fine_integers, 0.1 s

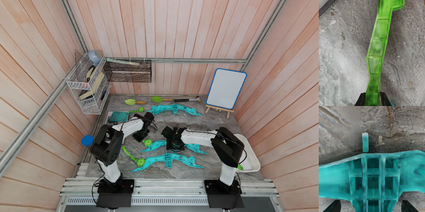R 238 -45 22, 21 -1 -98, -3 -100 1, 68. L 284 192 54, 10 17 -98, 80 -61 -2, 15. Camera -128 67 886, 65 -1 -76, 0 -100 1
23763,-4491,2195,31154,-474,3274,6782,28396,19152,5420,-27118,-13408,-2530,1543

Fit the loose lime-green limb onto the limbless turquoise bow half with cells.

23350,-4739,1760,31118,-425,3072,6836,28804,18668,5240,-27296,-13395,-2461,0
